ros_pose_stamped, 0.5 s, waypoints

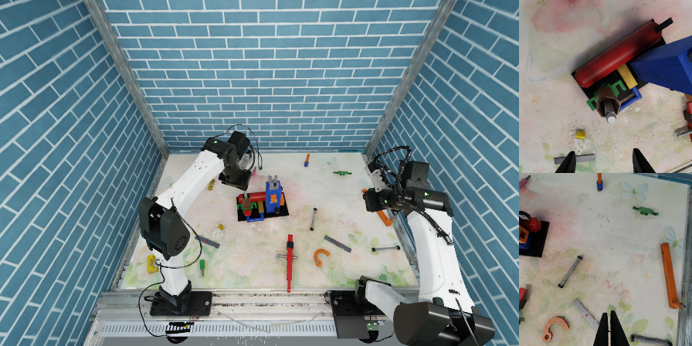R 275 -323 257, 60 14 -79, 23 -97 0, 0. L 357 110 216, 22 -15 -96, -41 -91 5, 46. Camera -123 35 861, 64 0 -77, 0 -100 -1
right_pose: {position: {x: 0.2752, y: -0.3228, z: 0.2568}, orientation: {x: -0.940, y: -0.109, z: -0.322, w: 0.036}}
right_gripper: {position: 0.0000}
left_pose: {position: {x: 0.3567, y: 0.1101, z: 0.2157}, orientation: {x: 0.970, y: -0.203, z: 0.125, w: 0.051}}
left_gripper: {position: 0.0459}

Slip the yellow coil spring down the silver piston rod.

right_pose: {position: {x: 0.2755, y: -0.3227, z: 0.2568}, orientation: {x: -0.940, y: -0.110, z: -0.322, w: 0.036}}
left_pose: {position: {x: 0.4229, y: 0.1605, z: 0.2110}, orientation: {x: 0.965, y: -0.169, z: 0.189, w: 0.063}}
left_gripper: {position: 0.0469}
